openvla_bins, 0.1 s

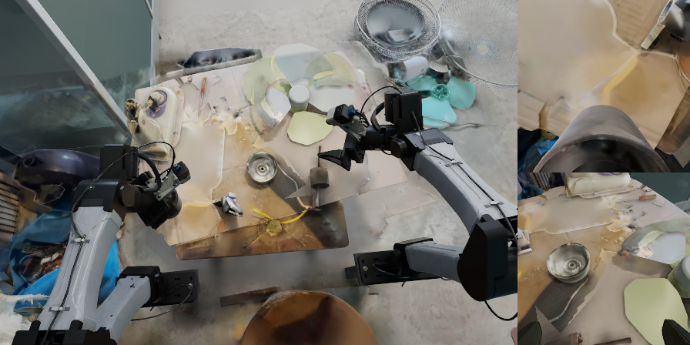R 165 -83 806, -81 -5 59, 29 -90 32, 92. L -227 68 805, 23 11 97, 63 74 -24, 70. Camera 894, -2 -32 -95

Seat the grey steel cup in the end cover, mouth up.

128 128 128 128 128 128 255 132 123 128 129 130 133 82
